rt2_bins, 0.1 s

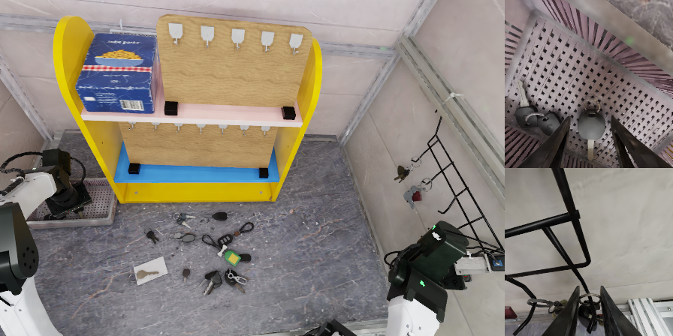R 133 -574 304, 5 -96 -29, -96 3 -27, 28. L 440 408 18, 20 14 -97, 54 -84 -1, 53. Camera 1 2 861, 57 -16 -81, -9 -99 14

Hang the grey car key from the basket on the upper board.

0 128 128 128 128 128 128 206 128 128 128 128 128 128 125
